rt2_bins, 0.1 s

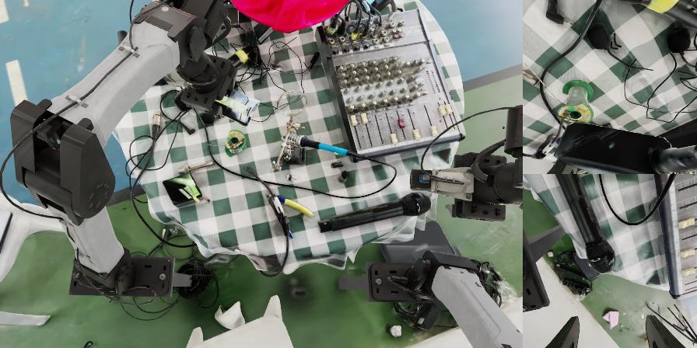R 157 -319 174, 18 6 -98, 98 -8 18, 56. L 347 106 128, 2 -27 -96, 92 -37 12, 53. Camera -13 22 803, 29 0 -96, 2 -100 0

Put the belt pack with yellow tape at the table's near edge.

0 128 128 128 128 128 128 98 117 128 128 128 128 115 222
